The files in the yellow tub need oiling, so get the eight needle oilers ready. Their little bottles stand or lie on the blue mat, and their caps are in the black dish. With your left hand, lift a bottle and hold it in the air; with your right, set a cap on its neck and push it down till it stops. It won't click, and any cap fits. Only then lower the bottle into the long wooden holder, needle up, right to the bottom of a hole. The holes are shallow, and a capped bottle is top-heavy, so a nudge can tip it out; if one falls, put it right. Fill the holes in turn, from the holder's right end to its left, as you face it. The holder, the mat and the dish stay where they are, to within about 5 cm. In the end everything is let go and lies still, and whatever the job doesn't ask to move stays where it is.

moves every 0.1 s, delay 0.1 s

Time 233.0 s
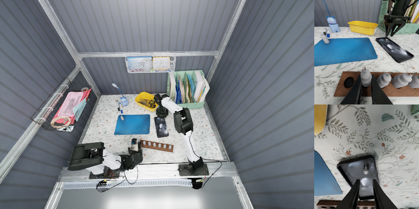C551 R510713383501600500600499492027 L464711331519532593598494482020

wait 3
L500502500499500501500
L499503501
L499506501499499503500
L498508500499499504500
L499509500498499504500
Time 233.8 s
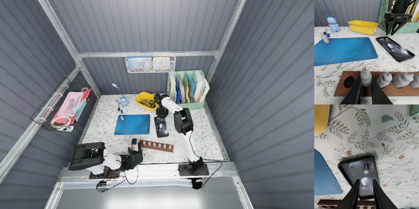C551 R510713384501600500600499492027 L464712330518533593598496482020

L500507501499499503500
L500507501499500503500
L500507501499500503500
L501505501
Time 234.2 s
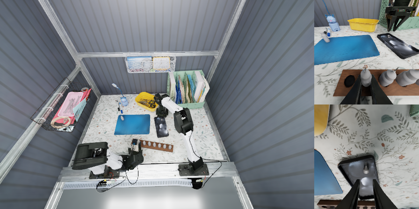C551 R510713384501600500600499492027 L464715330517534592598500482020

L501504501499499502500
L501502501
L501502501
hold
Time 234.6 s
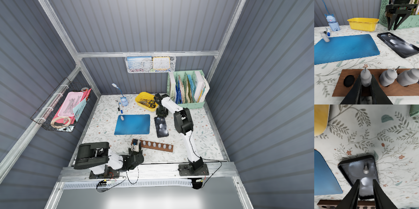C551 R510713384501600500600499492027 L464715330516535592598501482020

hold
hold
hold
hold
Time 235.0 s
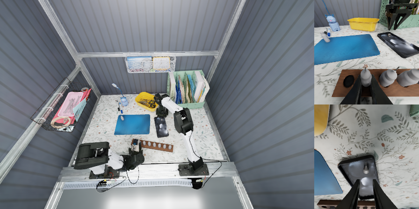C551 R510713384501600500600499492027 L464715331515535593598502483020

hold
hold
hold
R499503502500499500500 L500501500499501500515
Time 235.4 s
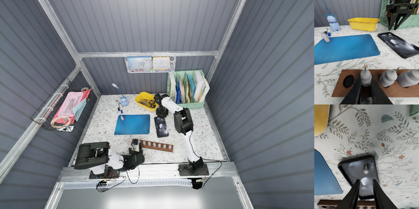C551 R510713384501600500600499492027 L464715331515535593599502483020

R498505503501498501500 L500501500499501500515
R498511503 L498498494500503500510
R499517503 L497494489501505499500
R500522500 L491488479501510499500
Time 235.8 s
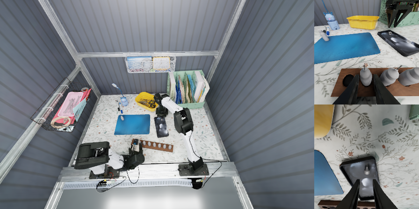C551 R509712385500600502600500492027 L463717330516537592598503482034

R501526497 L486483471501514500500
R501526495 L485474477500513501508
R501525496 L485471486500511504508
R501521496 L483465503500505503500
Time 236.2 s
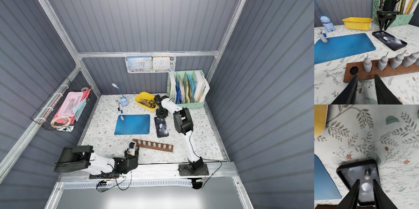C551 R509717385500600502600500492027 L461710323529536589595499469039

R501519496498499499500 L478464515499501503500
R501517495497499499500 L475469535500493501500
R502516495497499498500 L480472549502489498500
R503515494497499498500 L480481558503487499500
